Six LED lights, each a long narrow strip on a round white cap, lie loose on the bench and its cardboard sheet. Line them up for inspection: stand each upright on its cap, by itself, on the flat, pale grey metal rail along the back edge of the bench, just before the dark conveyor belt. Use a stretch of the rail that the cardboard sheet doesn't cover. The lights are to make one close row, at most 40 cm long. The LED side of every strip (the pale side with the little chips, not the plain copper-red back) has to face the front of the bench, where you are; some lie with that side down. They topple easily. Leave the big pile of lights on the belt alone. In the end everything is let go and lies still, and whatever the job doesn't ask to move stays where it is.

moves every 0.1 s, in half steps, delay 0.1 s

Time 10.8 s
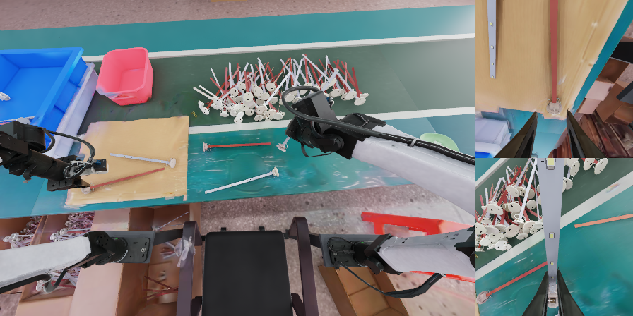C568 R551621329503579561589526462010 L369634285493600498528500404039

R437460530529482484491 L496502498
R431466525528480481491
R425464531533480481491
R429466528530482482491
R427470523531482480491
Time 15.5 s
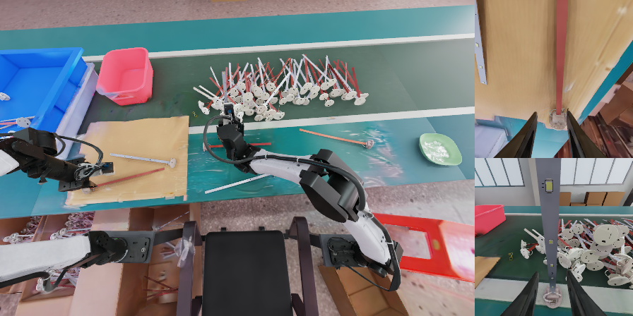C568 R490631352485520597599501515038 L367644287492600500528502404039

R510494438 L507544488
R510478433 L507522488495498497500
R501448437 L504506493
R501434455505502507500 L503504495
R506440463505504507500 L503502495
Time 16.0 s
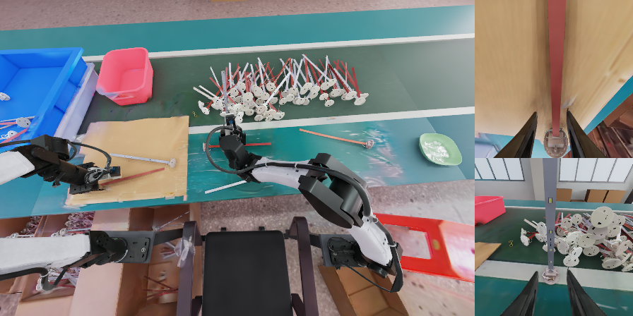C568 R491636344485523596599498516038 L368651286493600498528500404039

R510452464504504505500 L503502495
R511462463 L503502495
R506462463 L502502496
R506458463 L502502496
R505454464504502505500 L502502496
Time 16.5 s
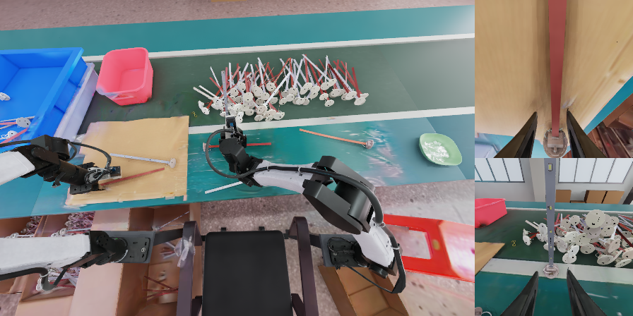C568 R492634340485523596599498515038 L368651286493600498529500404039

R505454464504502505500
R505456469503502504500
R506460476503502504500
R506460480503504504500
R506464480
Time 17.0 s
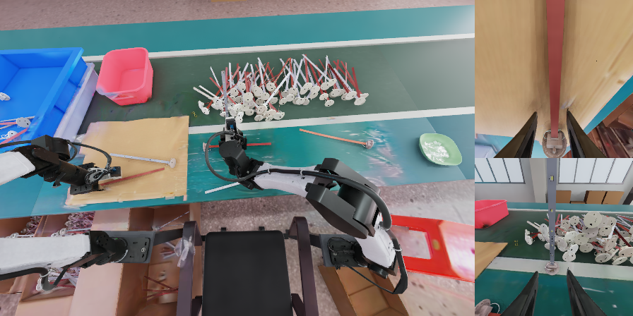C568 R492633338485522596599499515038 L368651285493600498529500404039

R506464480
R504464480
R502468483
R503480490
R505498496
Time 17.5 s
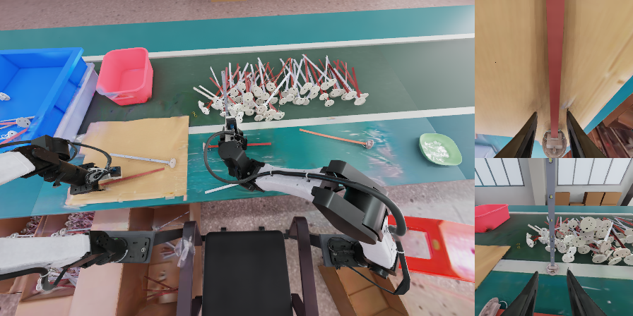C568 R492627336486520597599501514038 L368651285493600498529500404039

R505508498
R503508499
R500504500
hold
hold
L500500500500500500461
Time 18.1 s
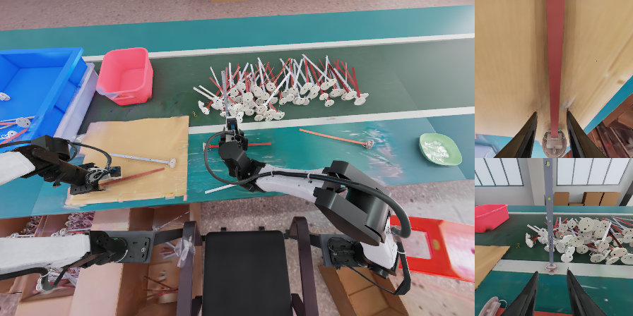C568 R493628336487521597599500514038 L368651285493600498529500404039

L500500500500500500461
L500500500501500498487
L500500500501500498491
L500500500500500500491
L502500501500500500491
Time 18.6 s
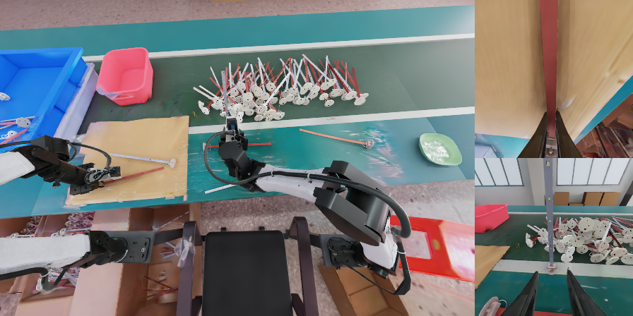C568 R493628336487521597599500514038 L368651285493600498529500404010

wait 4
R484502501501486507500 L504470497502502496491
R466502500502472514500 L505440494504504493491
R468504501500472513500 L500436504507504495491
R461504497500466513500 L514432530523508490491
R459502496501462516500 L543436529525514479491
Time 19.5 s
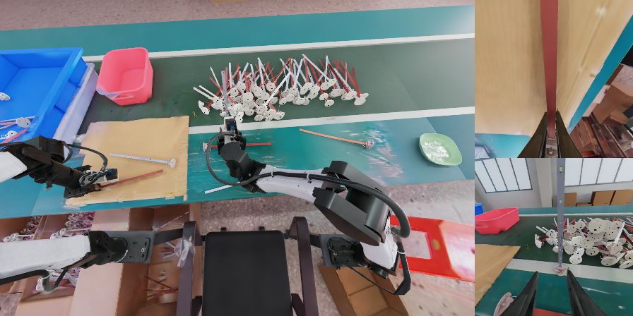C568 R488627334474518595596507525038 L370646281497600494529495404010

R469504499501468512500 L544448523523512478491
R471506499502468510500 L555450533524514476491
R471502496503466511500 L569450532524516472491
R471502494502468510500 L574450532525516470491
R473506491503466508500 L579450535526516468491
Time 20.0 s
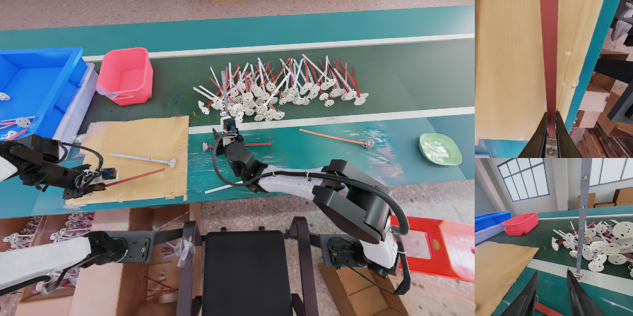C568 R481624332454512588588516544038 L382640280514599498522495403010

R475502487504464509500 L586450534522516466491
R476502485504464509500 L589450533520516466491
R477504483505464507500 L590450536520514466491
R479500480507464508500 L592448539521512464491
R480502478507464508500 L595448539518512462491
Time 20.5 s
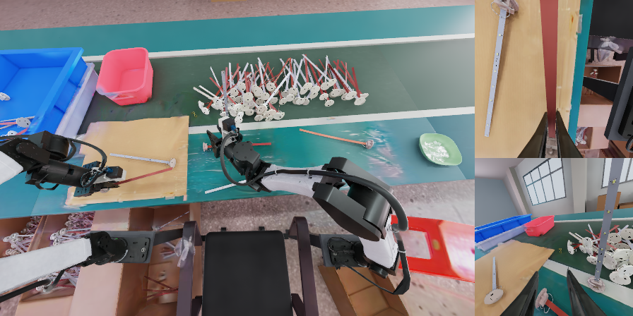C568 R476620329436504577576521562038 L398636282534594499510496401010

R483504476508464506500 L596448541515510463491
R484504474509464505500 L598450545513510462491
R486508470509464505500 L599454543510508460491
R492514480506474501500 L573464534506504467491
R495516479507474499500 L573464538505504469491
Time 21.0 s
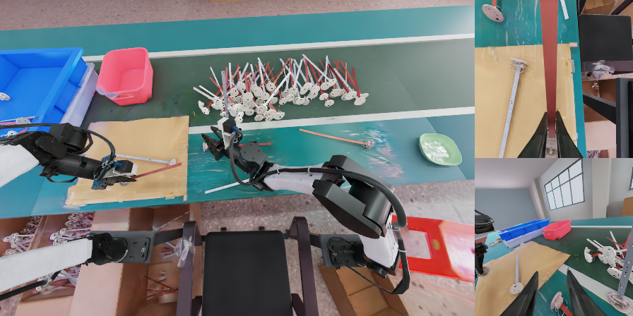C568 R473616323423495564562522576038 L413631286550587498502497400010

R497514476509472500500 L580462546506506467491
R497510471510470503500 L593460551503508463491
R498516478509476500500 L574464544505504469491
R500518475510476498500 L573464545503504468491
R503518472510474498500 L580462549502506465491
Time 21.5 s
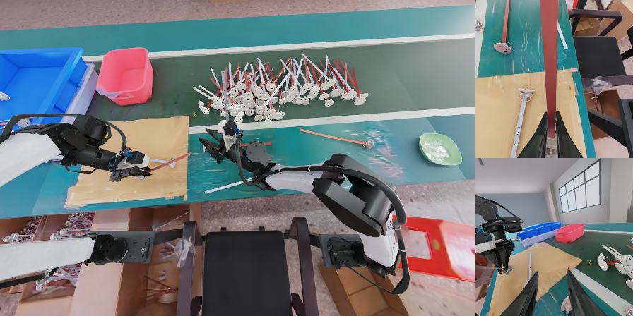C568 R471612317414487550547520586038 L427629291563577492495494400010

R505518469512470499500 L593462556502508462491
R506520476510476498500 L574464544502506467491
R505520473512476499500 L574462544499506468491
R506522467513474498500 L579462551498506465491
R510522464514472498500 L588462553497508462491
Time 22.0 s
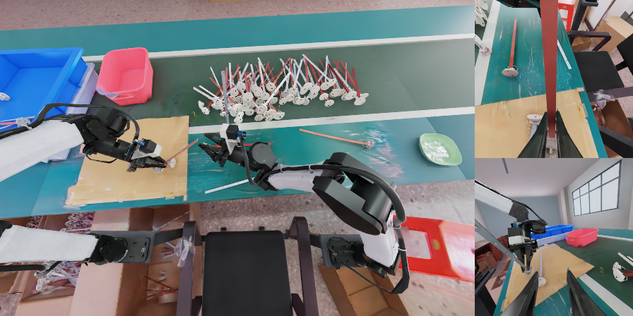C568 R471609311408480534532515594038 L441628299574566485488491401010

R509528473511476497500 L572464544499506468491
R507530486507484495500 L564462541498506470491
R506534497504492493500 L559464538499504472491
R506534501503496495500 L555466533501504473491
R506532505 L549468528499504477491
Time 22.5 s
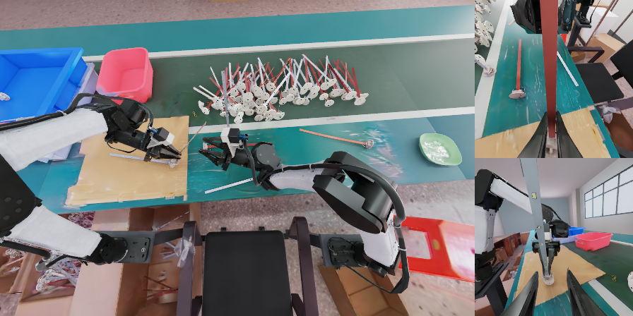C568 R472609306405478524522512597038 L452627304581555479483488402010

R508532506 L541468529500504478491
R507532508 L536470526501504480491
R507532508 L533470519500502482491
R504524505 L531470519502504483491
R502510501 L531470519502504483491
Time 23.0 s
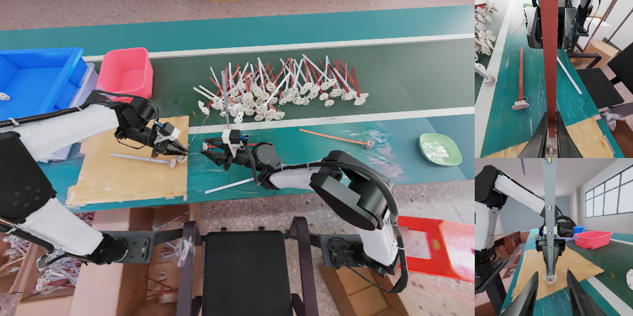C568 R472612307405480524522511597038 L456626308583550477480487403010

L531474519502504483491
L526474516504502484491
L520474513503502486491
L517472511504500488491
L515474510506500489491
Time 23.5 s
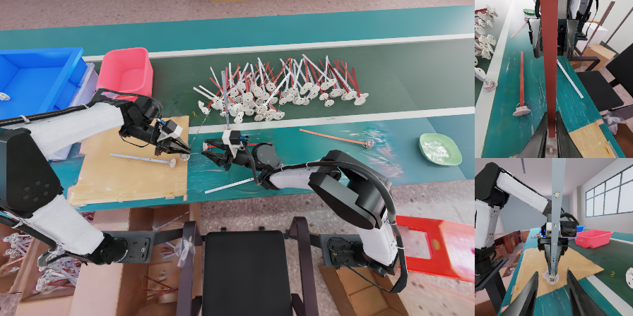C568 R473613307405480524522510597038 L458626309585547475479486403010

L515476510506500489491
L513476509506502489491
L511478508505502491491
L507484508504500493491
L504492502
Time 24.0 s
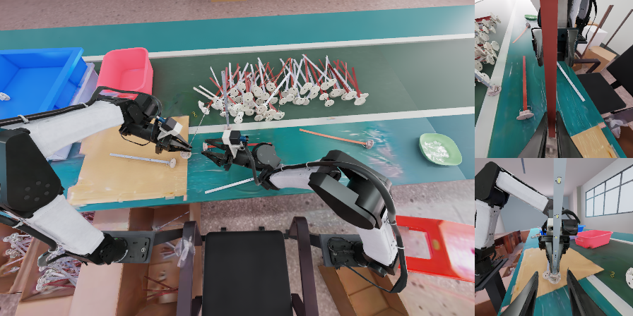C568 R473613307405480524522510597038 L460623310586545476479488403010

hold
hold
hold
hold
R478500507
R464500513498500499500
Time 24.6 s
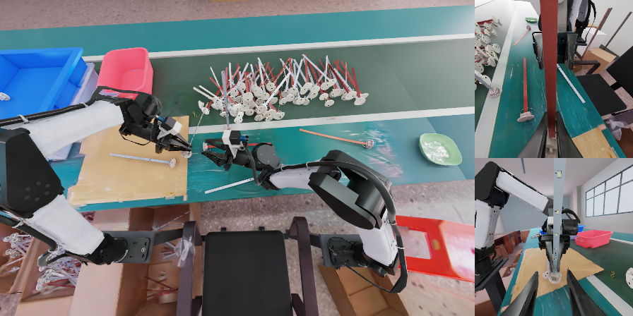C568 R472613307405480524522510597038 L460623310587543476479489403010

R452496513498498499500
R455488513
R466484505
R466486500
R465488498
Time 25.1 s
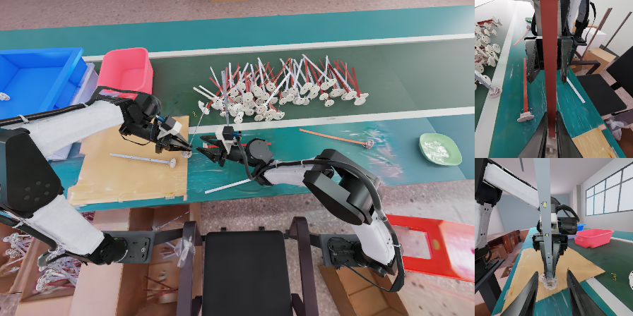C568 R468614311405482524522511597038 L460623310587543476479489403010

R463486497
R466484496
R468484497
R467486498
R470488498
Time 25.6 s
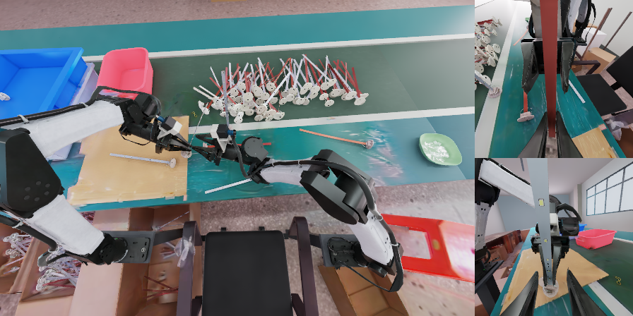C568 R464614312404482523521511597038 L460623310587543476479489403010

R476488494
R480488494
R483488493
R483488493
R483488493
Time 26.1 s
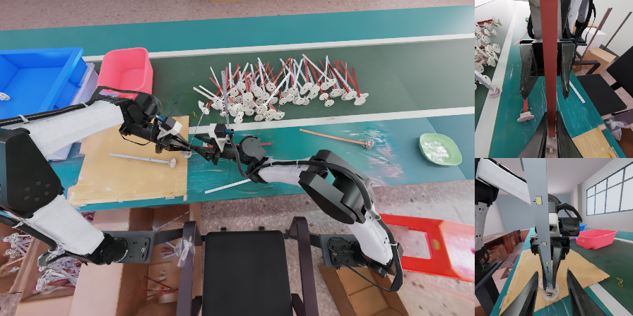C568 R463613312404482523521511597038 L460623310587543476479489403010

R485490494
R492494498
hold
hold
hold
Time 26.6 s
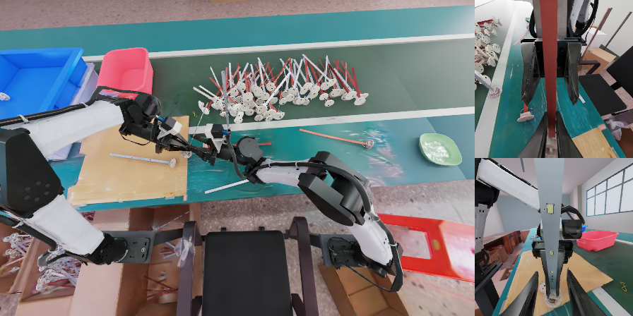C568 R461612311405481523522511597038 L460623310587543476479489403010

hold
R500500500498500499462
R500500500498500499462
R500498500498500499486
R502498501498500499491
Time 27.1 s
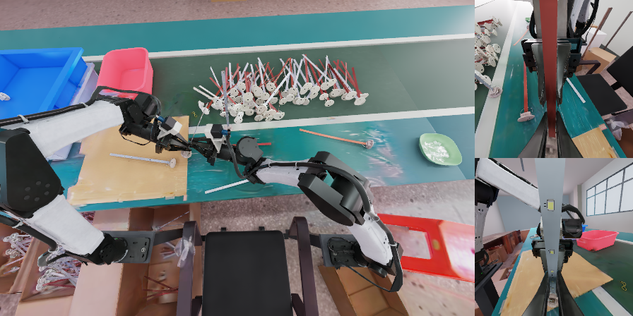C568 R460612311405481523522511597010 L460623310587543476479489403010

R502498501498500499491
R502498501498500499491
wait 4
R502496501
R503496499
R503496499
R503496499
R501496498
hold
R502496501
hold
hold
L502500501502502501530
L502500501502502501530
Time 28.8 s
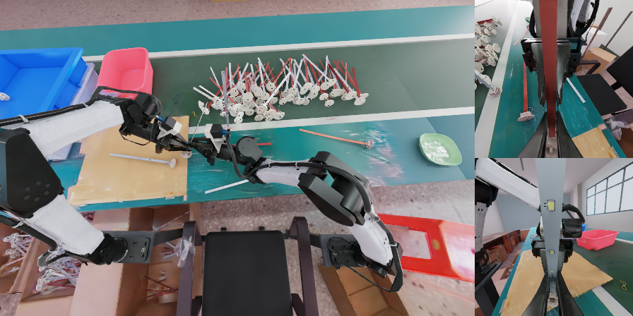C568 R460613311404483523522511597010 L460623310587544476478489403018

R503496499 L502500501500500500520
R503492499
R501492498
R501490498
R501490498 L475488509
R500492500 L450476517
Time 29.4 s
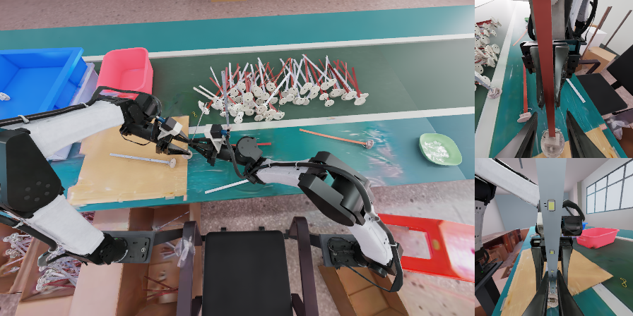C568 R460614311404483524522512597010 L460622309586543475478488403038

R507472495496514500491 L435470529505498503500
R515452490488530496491 L430476538512498504500
R521434486486540493491 L441490526504498514500
R522424484488546493491 L450496519498494521500
R532440494489548492491 L453500512491490529500
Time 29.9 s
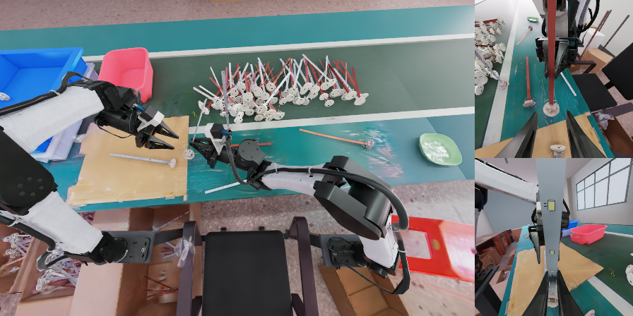C568 R463605309409490539537517591010 L449613311585548476481485403038

R543464509486552488491 L452492506488484536500
R551488523485554485491 L463490506491486527500
R555494529485554485491 L477488506495490518500
R559504538488554485491 L486496509497492510500
R565510543490552485491 L489500508497494505500
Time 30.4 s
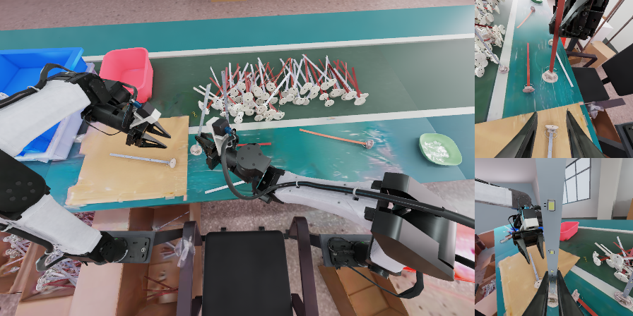C568 R472600312425503567566520573010 L444613311578558477489478403038

R568522551490550485491 L491498509
R567534558490548484491 L493498510
R554530548493536487491 L494496508
R554528553495534488491 L495498506
R557534564495534488491 L498498504
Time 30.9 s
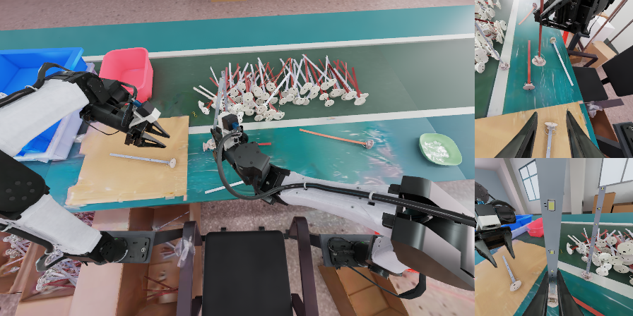C568 R482604319444513582583516554010 L443613312578559478491477403038

R559538569496534486491
R555542572496534486491
R551552574495532484491
R548560577495532484491
R533554558496524486491
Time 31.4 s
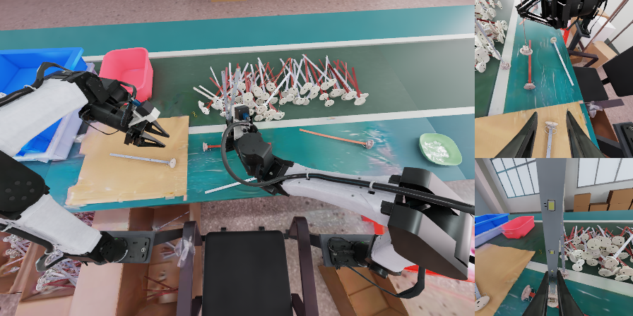C568 R495609332465518592594511533010 L443612312578559479491477403038

R533556558496522486491
R533556562495522484491
R539560572495524484491
R535564575497520485491
R525562569496516486491
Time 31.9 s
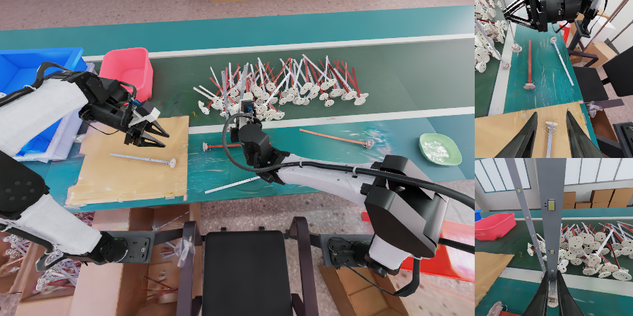C568 R502615341479521595598506521010 L443612312578559479491477403038

R514556559498510487491
R505544541497506489491
R500544534498502490491
R497542532497500492491
R498546535497500492491
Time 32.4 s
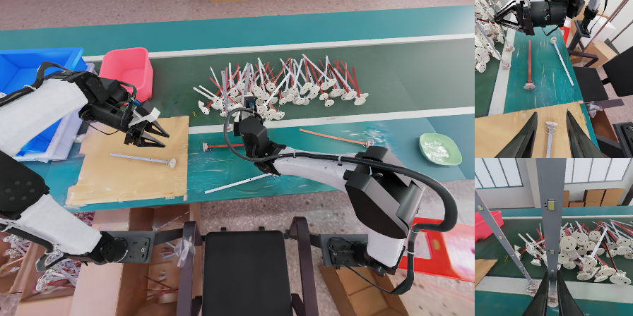C568 R505621349485523596599503515010 L443612312578559479491477403038

R497546532497500492491
R495538527499498493491
R492538519498498495491
R492540516498498495491
R492544516498498495491
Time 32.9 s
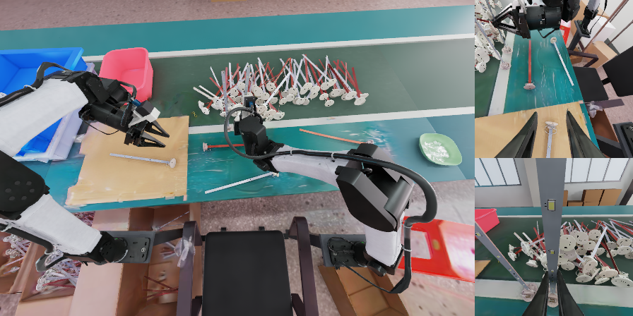C568 R506623352487523596599502513010 L443612312578559479491477403038

R492546516498498495491
R492542516498498495491
R493534514498498495491
R493528514498496495491
R493526514498498495491
